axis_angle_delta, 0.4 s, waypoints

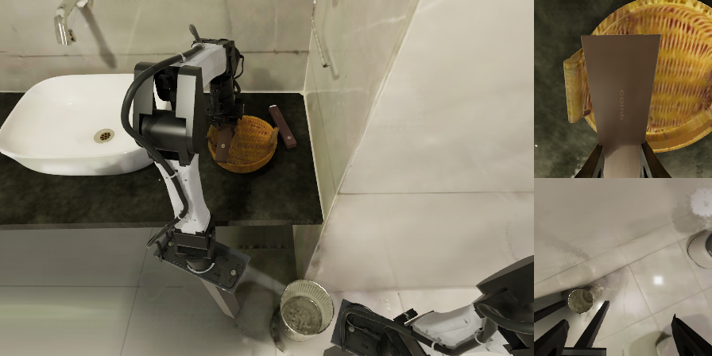R 276 -392 312, 48 1 -88, 0 -100 -1, 92. L 332 332 106, 7 7 -100, 36 -93 -4, 29. Camera -146 -15 705, 51 24 -83, 41 -91 0

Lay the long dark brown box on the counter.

right position: 0.0 0.0 0.0
left position: -7.9 -2.9 0.4; rotation: -0.03 0.09 -1.00 37.9; gripper: 1.9
